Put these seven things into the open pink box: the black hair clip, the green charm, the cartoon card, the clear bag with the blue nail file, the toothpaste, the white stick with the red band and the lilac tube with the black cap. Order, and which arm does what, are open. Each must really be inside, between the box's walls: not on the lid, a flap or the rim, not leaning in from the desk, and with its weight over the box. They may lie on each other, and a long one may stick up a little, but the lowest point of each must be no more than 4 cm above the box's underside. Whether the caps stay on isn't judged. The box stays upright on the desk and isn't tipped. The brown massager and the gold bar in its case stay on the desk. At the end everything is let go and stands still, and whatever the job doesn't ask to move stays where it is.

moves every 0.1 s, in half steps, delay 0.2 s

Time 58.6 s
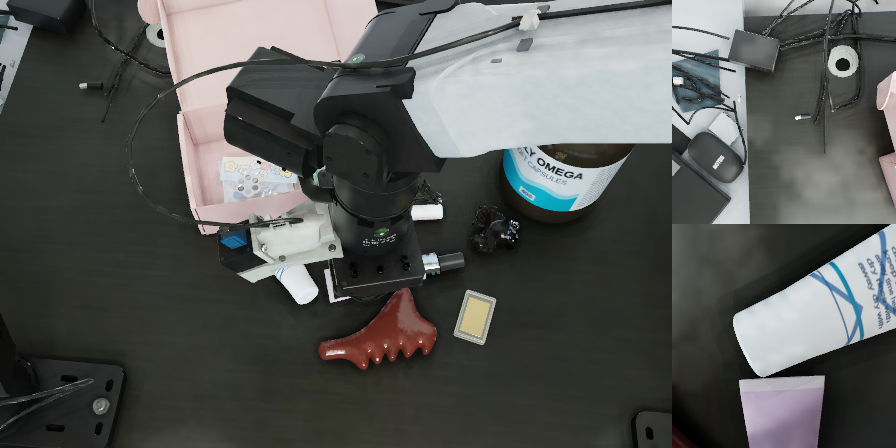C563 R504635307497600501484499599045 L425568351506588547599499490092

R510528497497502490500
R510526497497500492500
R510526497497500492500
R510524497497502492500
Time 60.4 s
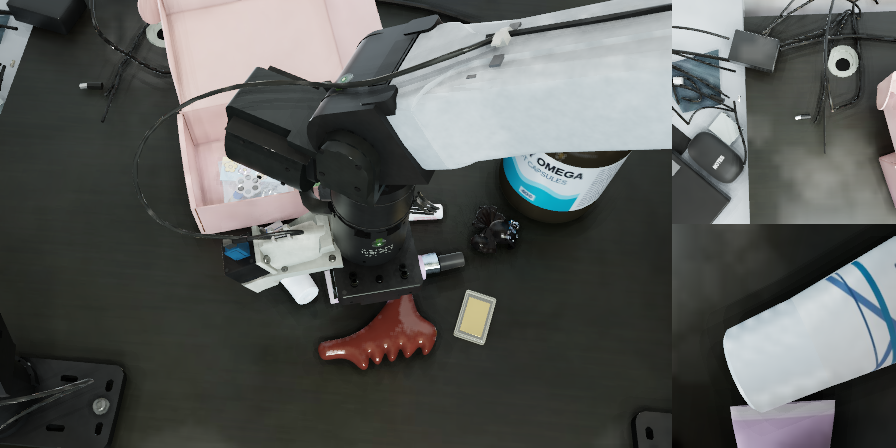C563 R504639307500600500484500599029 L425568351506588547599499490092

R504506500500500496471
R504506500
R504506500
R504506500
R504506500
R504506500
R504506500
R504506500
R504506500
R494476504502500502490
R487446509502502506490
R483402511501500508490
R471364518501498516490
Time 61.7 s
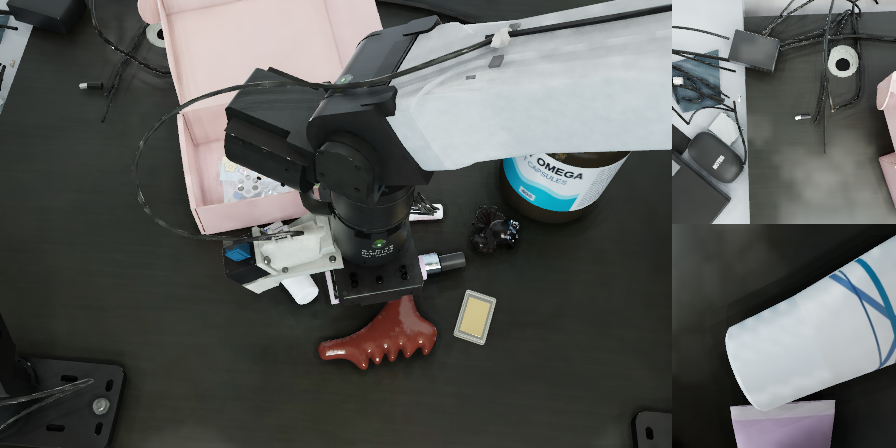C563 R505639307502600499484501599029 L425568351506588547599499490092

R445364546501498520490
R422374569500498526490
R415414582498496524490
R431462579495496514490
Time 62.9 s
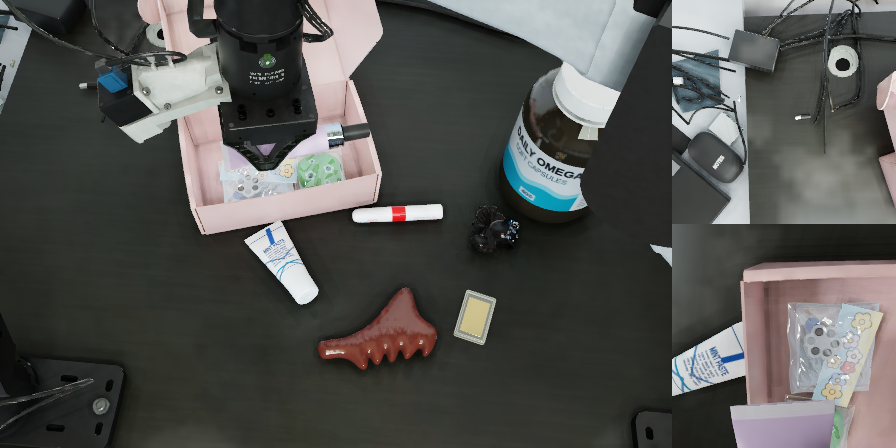C563 R483617328491600495481503598029 L425568351506588547599499490092

R491530515492496505490
R495520510492498503490
R497528508488498495490
R498520506487500491490
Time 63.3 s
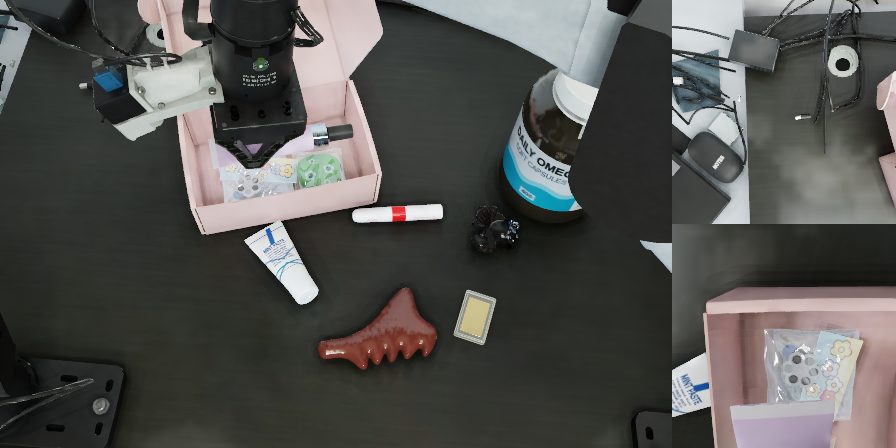C563 R480622330488599495479502598029 L425568351506588547599499490092

R495510508490500495490
R491508511
R491504509500502506490
R493498509501502510490
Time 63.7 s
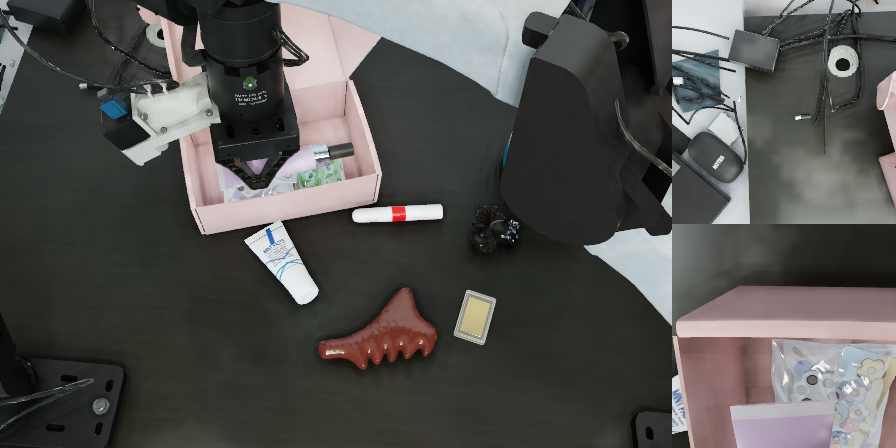C563 R480629330497599488479511597029 L425568351506588547599499490092

R496502504500502506490
R500494502500502506490
R494488506501502508490
R498488504501502508490
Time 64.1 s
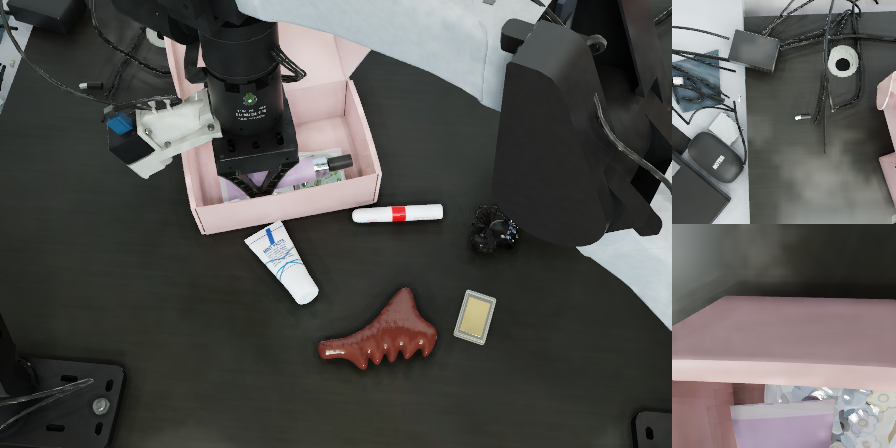C563 R480634330497599487479512597029 L425568351506588547599499490092

R496486504501502508490
R498484504501502508490
R498482506501502508490
R498482506501502508490
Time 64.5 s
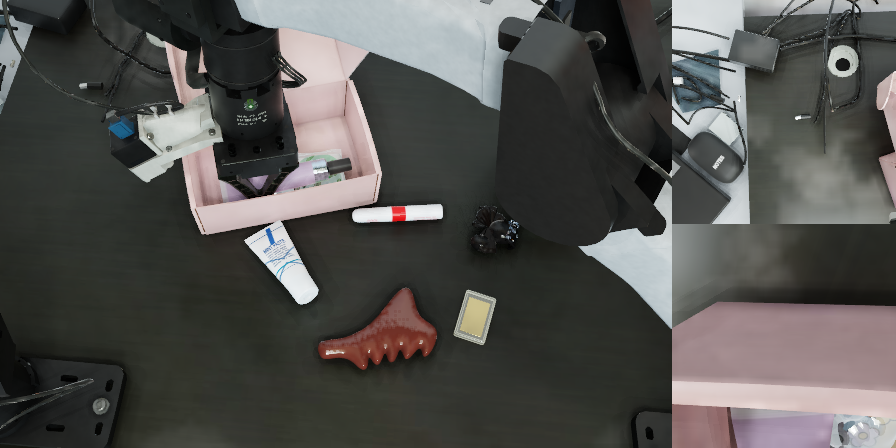C563 R480635330497599488479511597029 L425568351506588547599499490092

R498482506500502506490
R498482506500502506490
R496482506500502506490
R498482506500502506490
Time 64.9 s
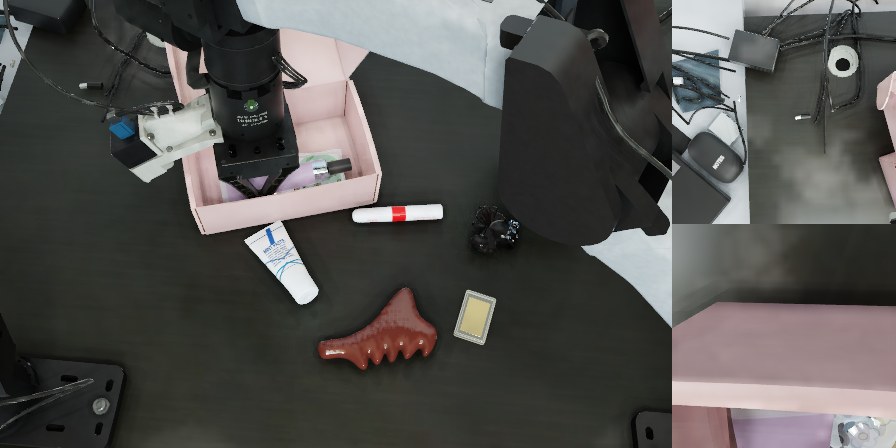C563 R480635330497599488479511597029 L425568351506588547599499490092

R498482506501502508490
R495482510501502508514
R491482513503502510512
R489458517503502512510
R491432519503502512500
R491416521509500519500
R489420521518498527500
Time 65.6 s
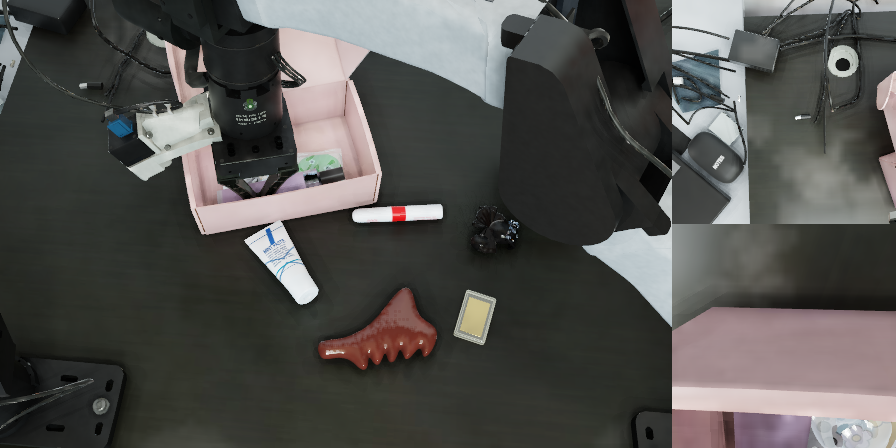C563 R479634330496599489479510597040 L425568351506588547599499490092

R505414516518494523515
R517386513519490517515
R529382514521488515508
R545396511521488509500
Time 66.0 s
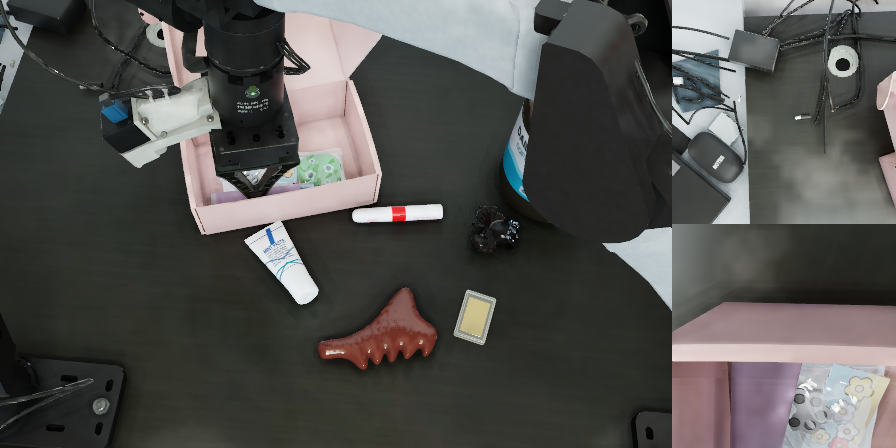C563 R478629331490599492477505597051 L425568351506588547599499490092

R560424502510488493500
R564444502503488480500
R572460501505488482500
R569472506512486493500
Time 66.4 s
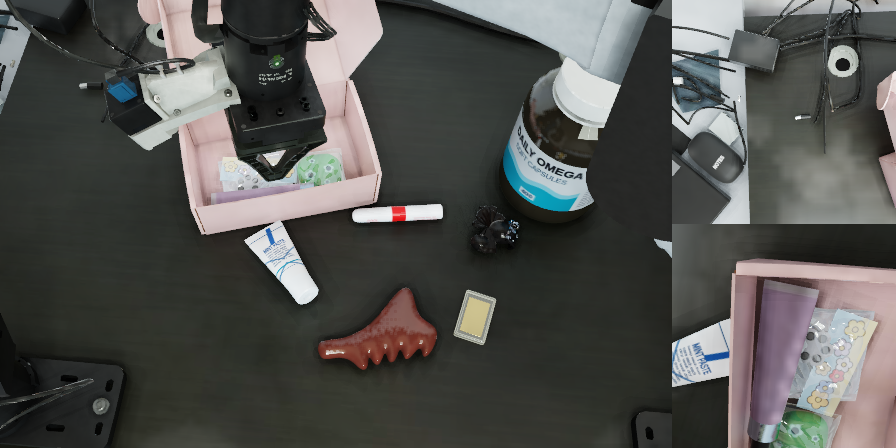C563 R485618328493600495471503596055 L425568351506588547599499490092

R586480496511484491500
R590462494516482497500
R588454494518482501500
R590458490518482499500
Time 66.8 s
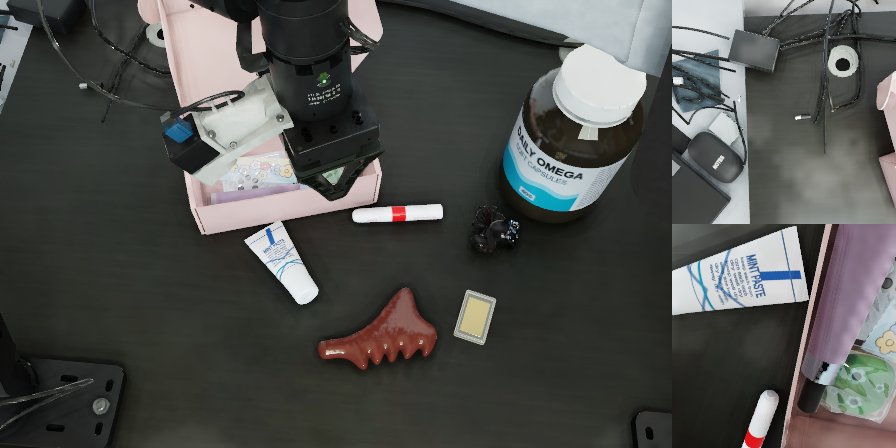C563 R497621325506600493464508593055 L425568351506588547599499490092

R566464500514486501500
R566472500514486499500
R572476497514484499500
R588476490514484495500
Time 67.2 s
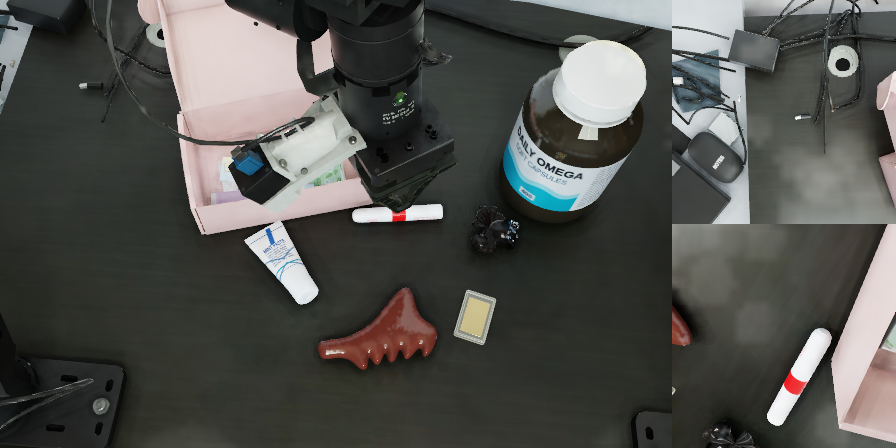C563 R509619321509600498457506590055 L425568351506588547599499490092

R564470498514486499500
R560482502514486499500
R558498502514486499500
R566504500512486497500
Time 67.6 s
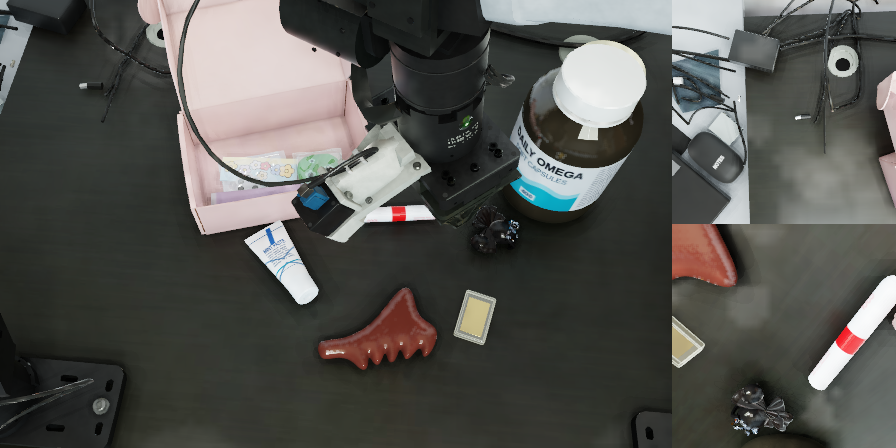C563 R520619318514599502450505586055 L425568351506588547599499490092

R556500502512488497500
R541490507512492499500
R527494512510494501500
R519498515510496503500
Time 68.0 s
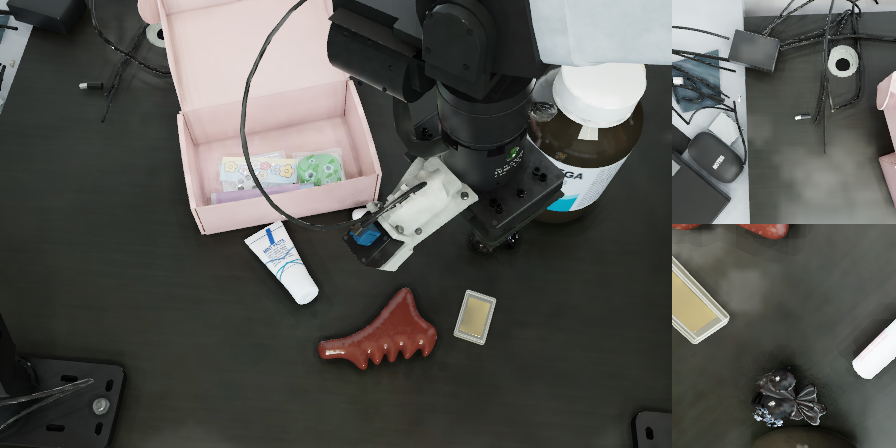C563 R529623315518598505445506583055 L425568351506588547599499490092

R517500513508496503500
R517496511508496503500
R515494513508498503500
R515494513508498503500
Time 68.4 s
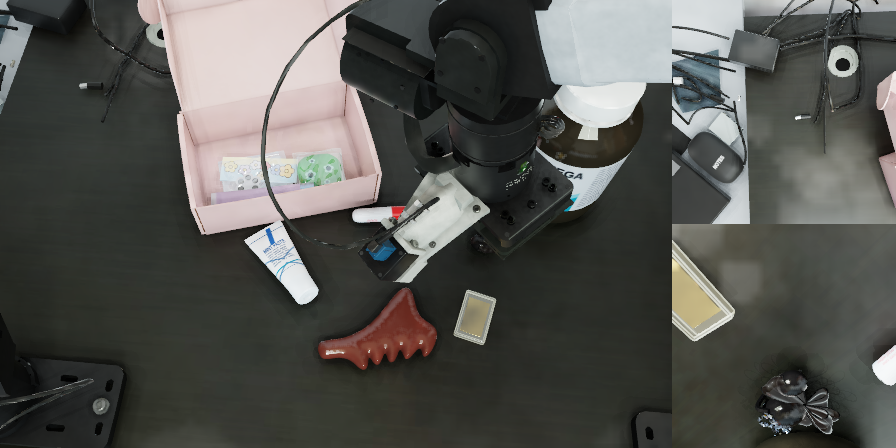C563 R531626315519598507442505582055 L425568351506588547599499490092

R513494513508498503500
R513494513506498504500
R509488513506500504500
R509484513506500506500
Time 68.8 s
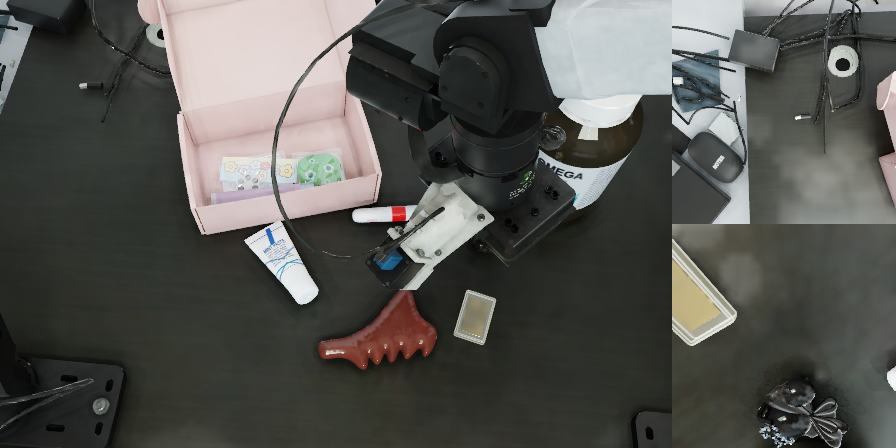C563 R532629315520598508441506581055 L425568351506588547599499490092

R507484512506500506500
R507484512506500506500
R505482512506500506500
R505482512508500505500
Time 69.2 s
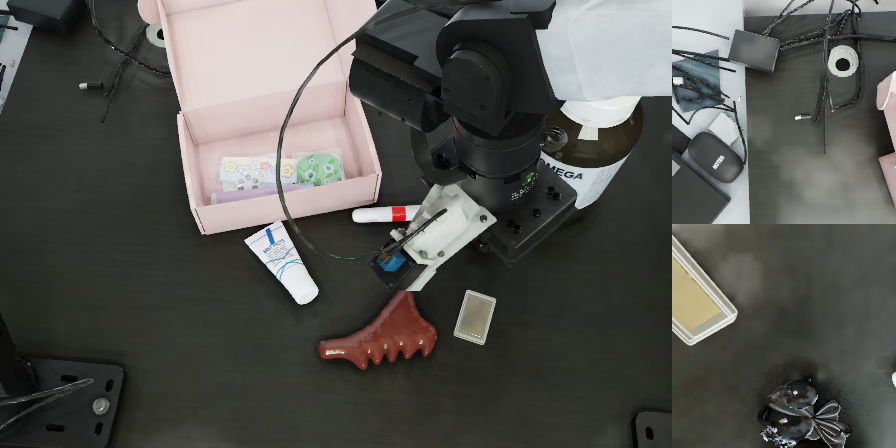C563 R533629316520598507441506580055 L425568351506588547599499490092

R505482512508502505500
R505482512506502506500
R505480512506502506500
R505480512506502506500
R505480512506502506500
R503480512506502506500
R503480512506502506500
R503482510506500506500
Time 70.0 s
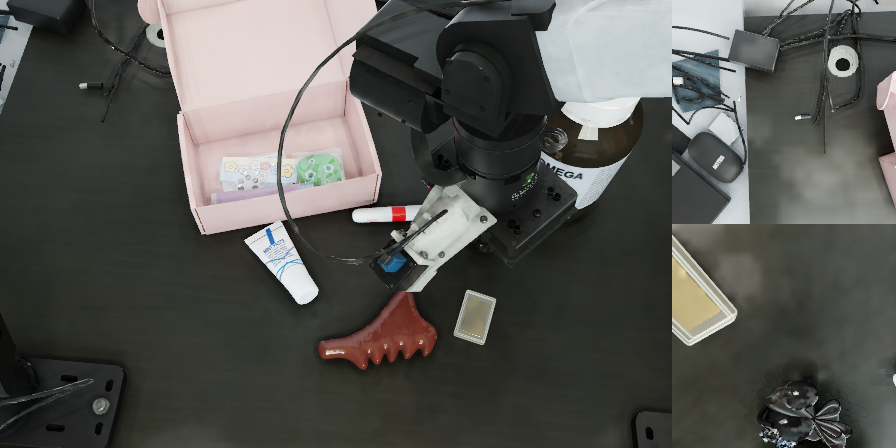C563 R533629316520598508441506580055 L425568351506588547599499490092

R503484510506500506500
R503484510506500504500
R503486508506500504500
R503486508506500504500
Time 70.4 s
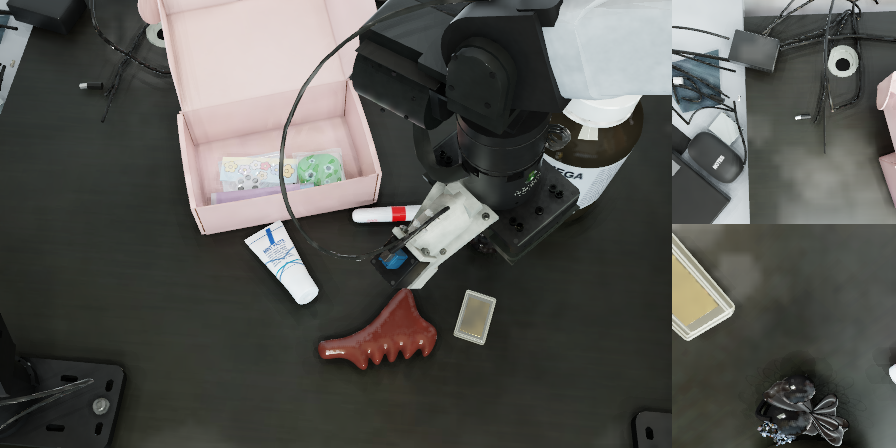C563 R533629316519598508441505581055 L425568351506588547599499490092

R503486508504500504500
R503486508504500504500
R503486508504500504500
R503486508504500504500
R503486508504500504500
R500488506
R500492504
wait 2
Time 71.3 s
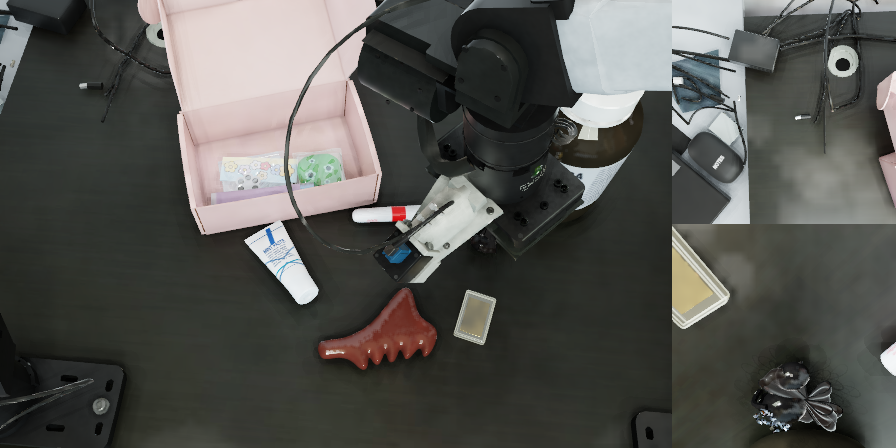C563 R533627317518598510441503581055 L425568351506588547599499490092

hold
R502518506
R503534510
R507544508
R510536499
R510538497496500494500
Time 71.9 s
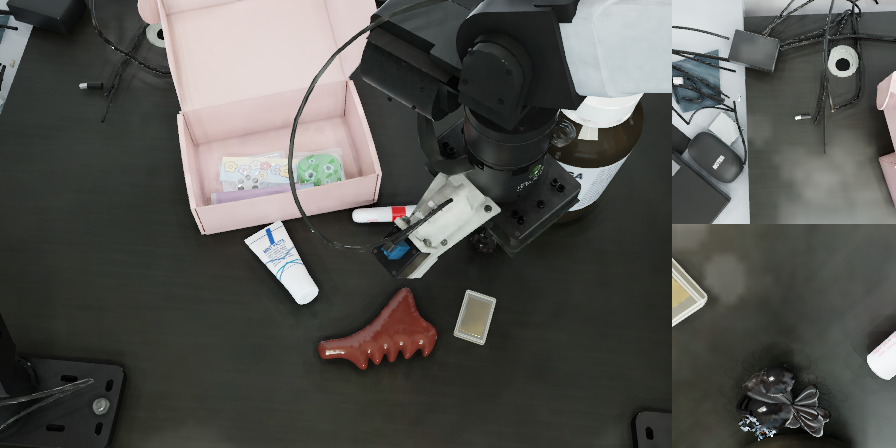C563 R533629319516598512441499581055 L425568351506588547599499490092

R510540497496500494500
R512542495493500492500
R512540493493500492500
R510540495494500494500
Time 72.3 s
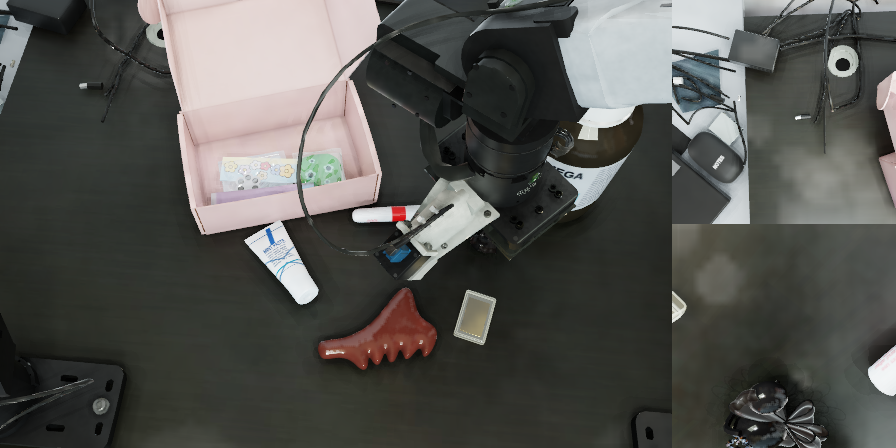C563 R533632319515598513441498581055 L425568351506588547599499490092

R510538495494500494500
R512538495493500492500
R510534493493500492500
R510528493494500494500
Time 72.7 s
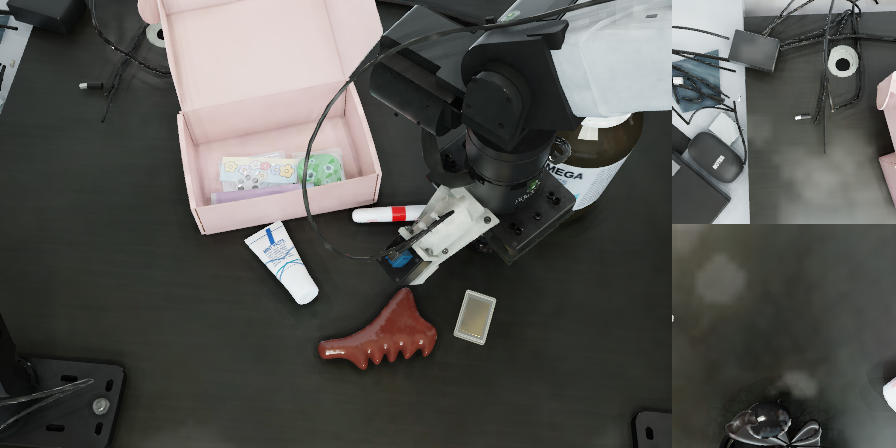C563 R534635320515598513441499581055 L425568351506588547599499490092

R508524493496500494500
R508522493496500494500
R506520494496500494500
R506520494496500494500
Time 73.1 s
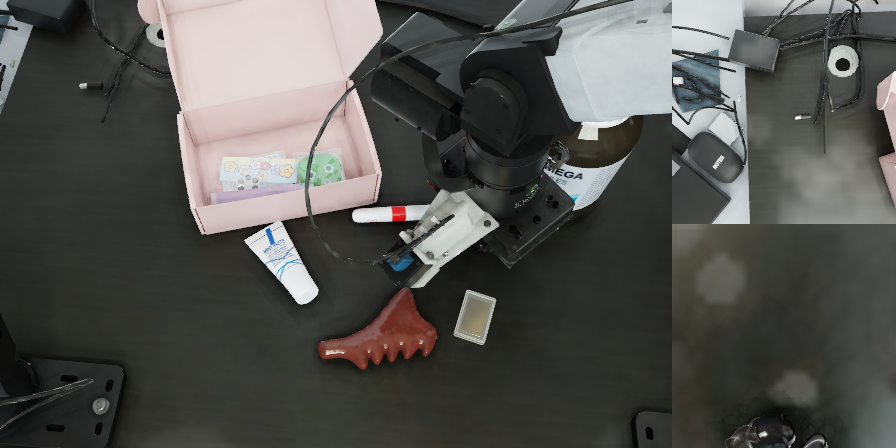C563 R534637320516598512441499581055 L425568351506588547599499490092

R506518494496500494500
R506520494496500494500
R506520494496500494500
R505520492496500494500
R505520492496500494500
R505520492494500494500
R504518494496500494500
R504518494496500496500
R504518494496500496500
R504518494496500496500
R503518492494500494500
R503518492494500494500
R504516494496500496500
R504512494
R504512494
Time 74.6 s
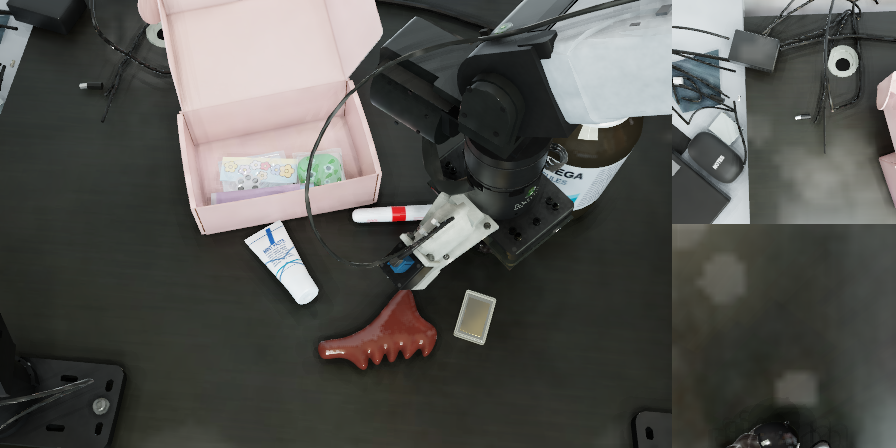C563 R535638320517598512441500581055 L425568351506588547599499490092

R502512494
R502510496
R502510496
R502510496
R502510496
R502510496496500498460
R502510496496500498460
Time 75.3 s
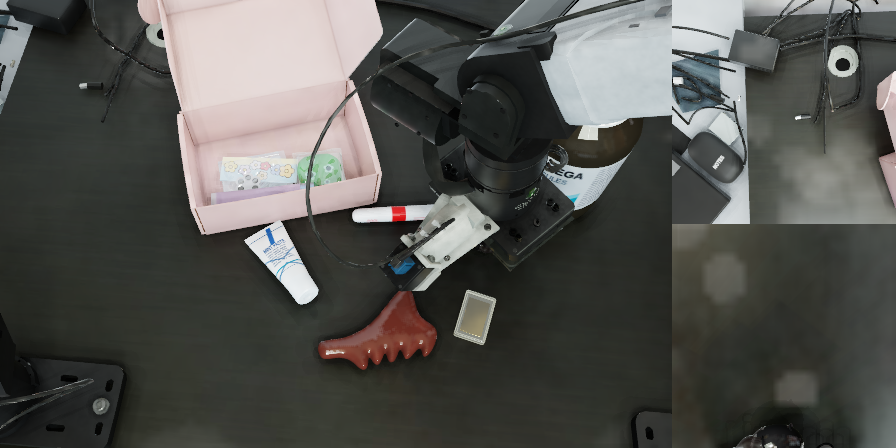C563 R535638320517598512441500581055 L425568351506588547599499490092

R502508496498500498465
R500508496498500498472
R500508496498500498472
R500508496498500498472
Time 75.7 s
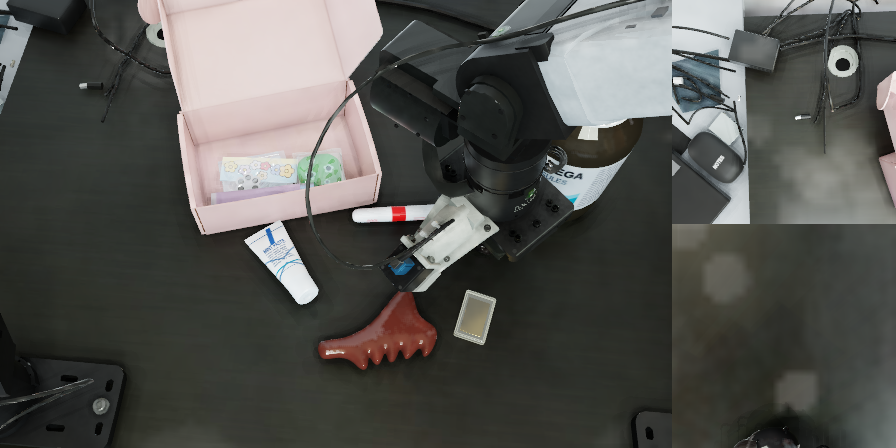C563 R535638320517598512441501581028 L425568351506588547599499490092

R500506496
R500506496
R500506496
R500504496
R500504496
R500504498
R500504498
R500504496
R500504496
R500504496
R500504496
R500504496
R502504498
R502504498
R502504498
R502504498
R502504498
R500504498
R500504498
R502504498
R502504498
R502504498
R502504498
R490476501500500502490
R478448501502500506490
R466406502505508510490
R450368505509516517490
R419368525512524525490
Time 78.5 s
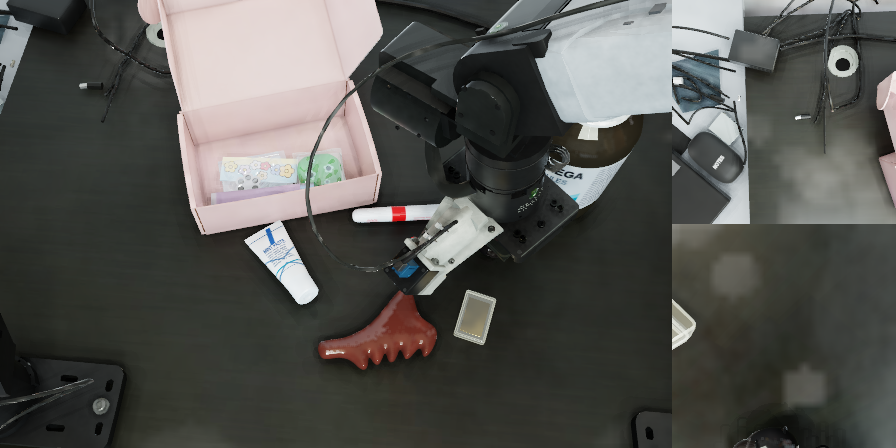C563 R536636318521597509441505581028 L425568351506588547599499490092

R395380545514528529490
R391420551510528527490
R403460546503526520490
R412480540499524514490
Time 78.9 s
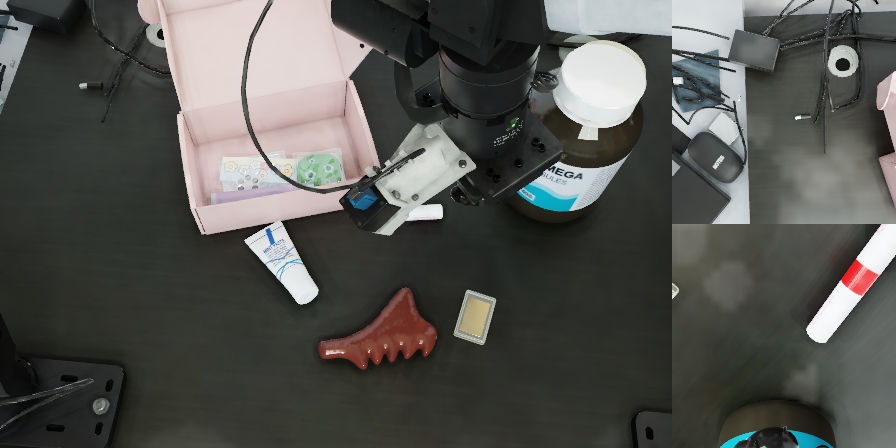C563 R525619323514598511449497586028 L425568351506588547599499490092

R438480526499516512490
R436476528501516514490
R428472531501516514490
R413472544501520516490
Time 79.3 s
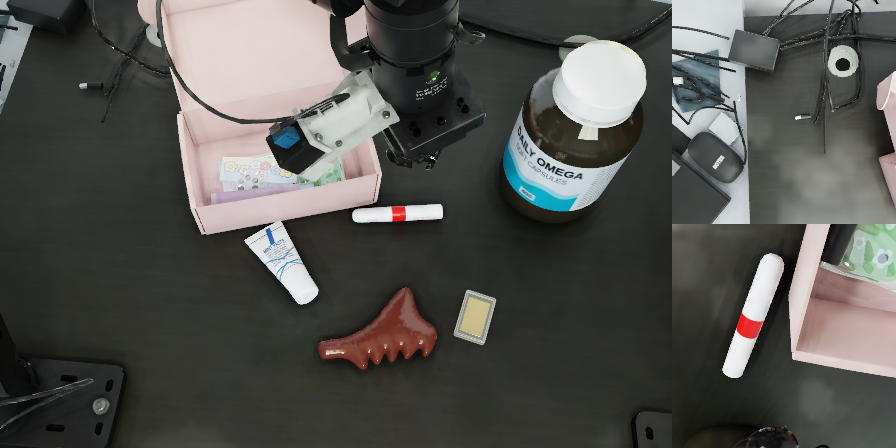C563 R514618330512599509459496591028 L425568351506588547599499490092

R436478526501516514490
R436484526501516514490
R430482531499518512490
R422486537499520512490
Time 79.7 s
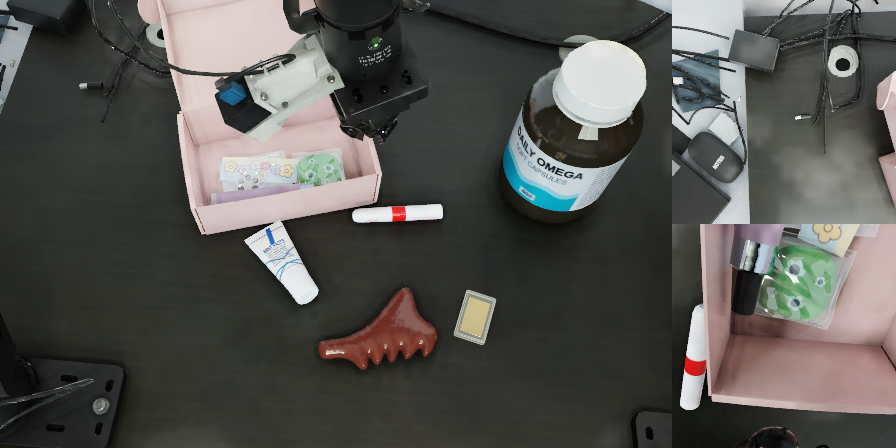C563 R505617337510599508466495594028 L425568351506588547599499490092

R442518526499518512490
R463536512499516512490
R476538506499512510490
R488538499496510504490
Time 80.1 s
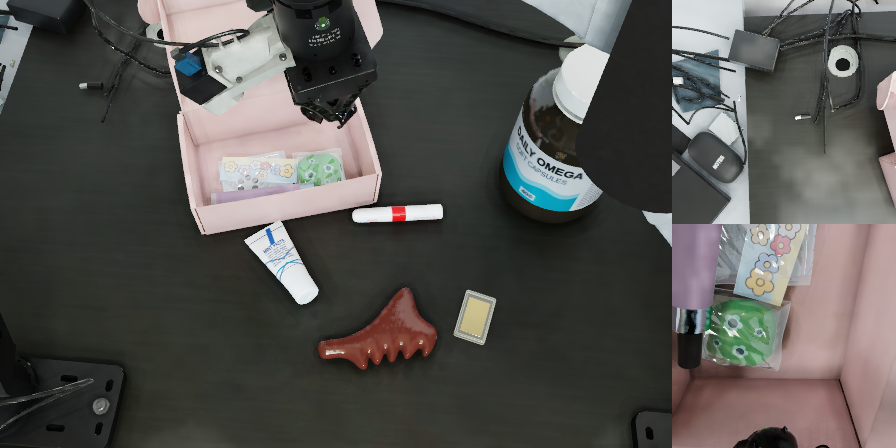C563 R496620342508599507474495596028 L425568351506588547599499490092

R494528496496508502490
R496524496496506502490
R496520498496506504490
R496518498498504504490
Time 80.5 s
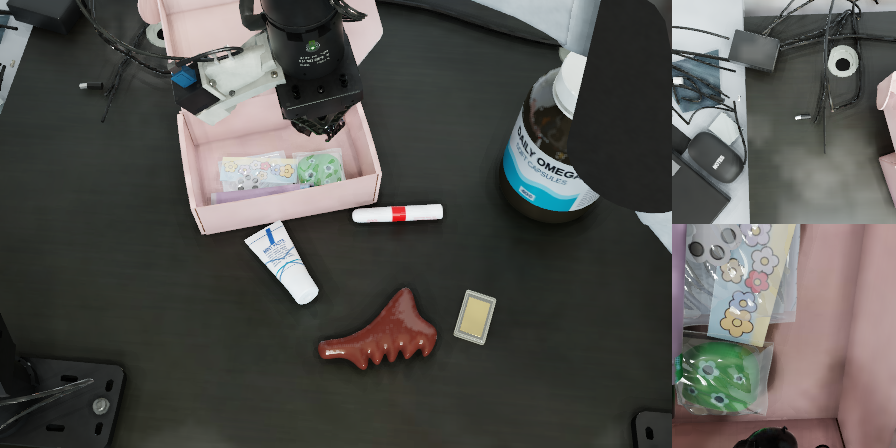C563 R495627343507600506477495597028 L425568351506588547599499490092

R496516496
R496514496
R496510498
R496510498
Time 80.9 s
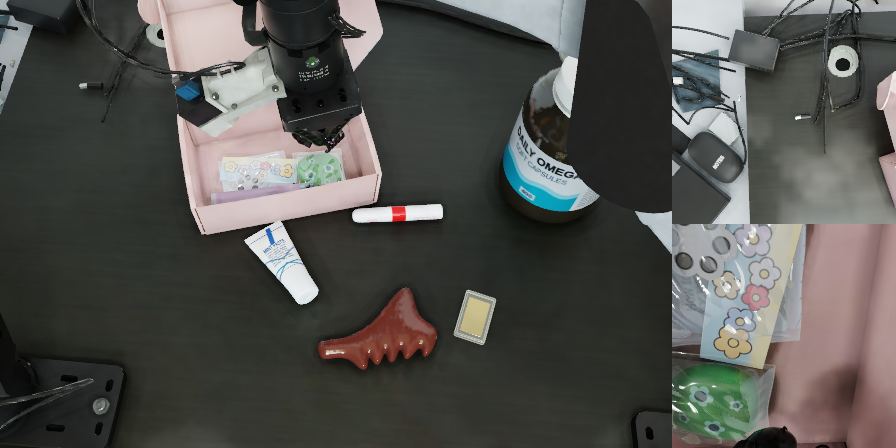C563 R494631343507600506478496597028 L425568351506588547599499490092

R496508498
R496502498
R496498498
R494494498
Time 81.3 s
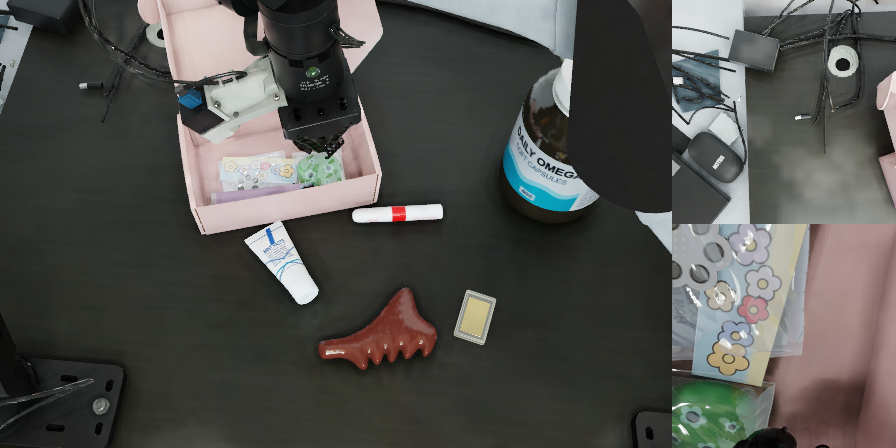C563 R495633343507600506478496597028 L425568351506588547599499490092

R494494498
R494494498
R494494498
R494494498
R494494498
R494494498
R496494498
R498494500
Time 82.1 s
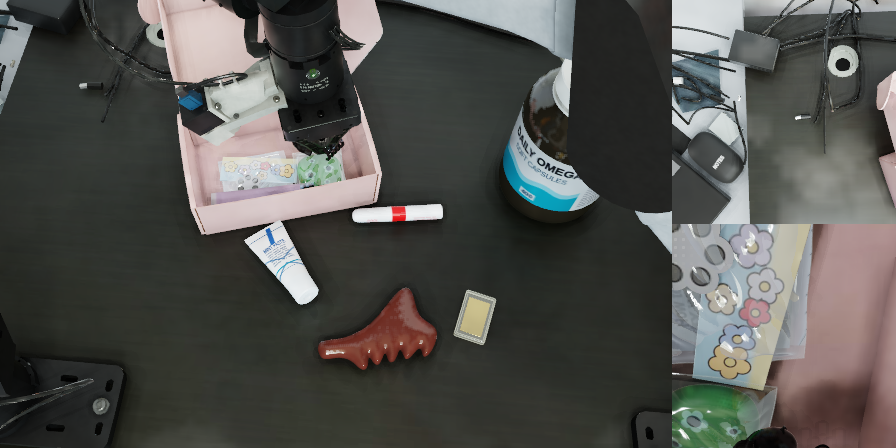C563 R494634343506600506478496598028 L425568351506588547599499490092

R498494500
R500494500
R500494500
R500494500
R500494500
R500494502
R500494500
R498492500
R498492500
R500492502
R500492502
R498492502
R498492500
R498492500
R496492502500500502514
R496492504502500504512
R490468507504500506510
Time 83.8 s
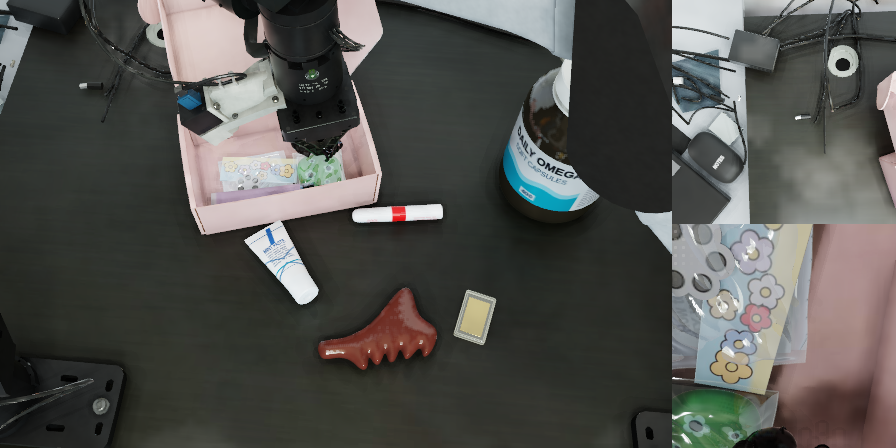C563 R494634343506600505479496598028 L425568351506588547599499490092

R486446507504500506500
R490404501505504510500
R490374499503508516500
R517394481501510518491
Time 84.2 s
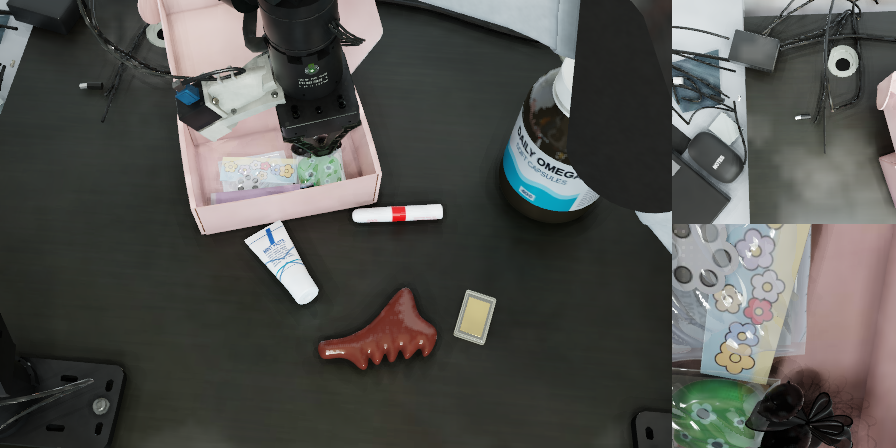C563 R494631343505600505479496598039 L425568351506588547599499490092

R534414472503512522491
R556434462501512520495
R566452460501512516500
R569470459499512514500
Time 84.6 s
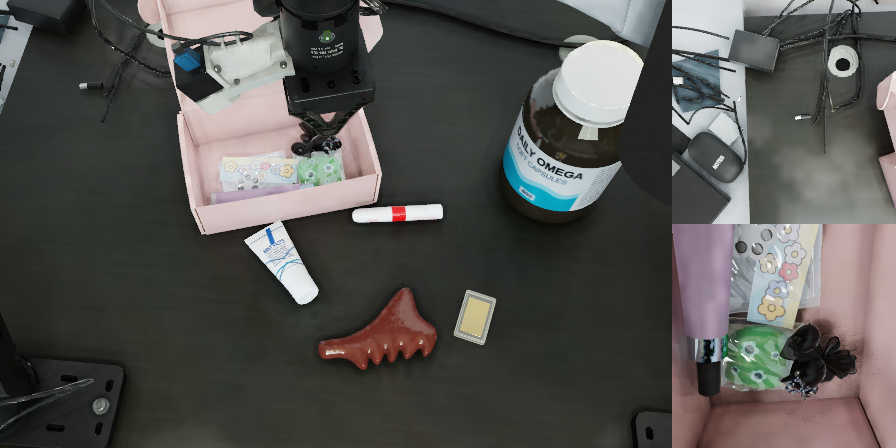C563 R497620338500600503484497599031 L425568351506588547599499490092

R573482453497512512500
R550480469499508512500
R544490471499508512500
R538500473499508512500
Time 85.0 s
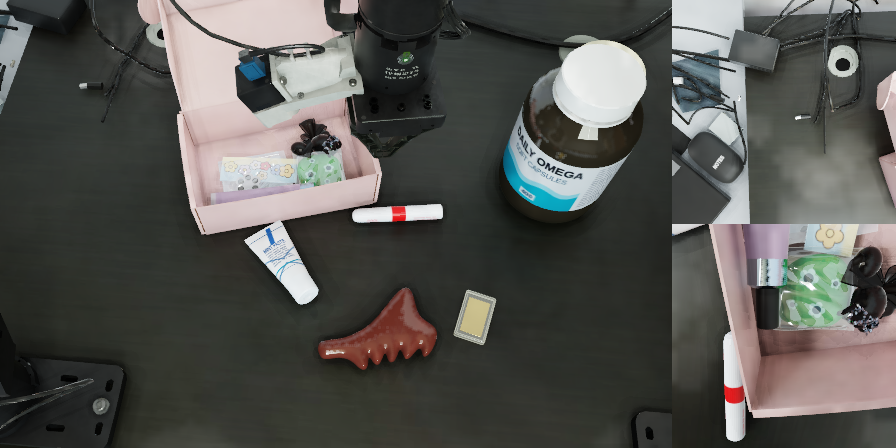C563 R509619331496600501490498599030 L425568351506588547599499490092

R546506469497508510500
R538502475499508510500
R525492484501506510500
R511494491503504510500
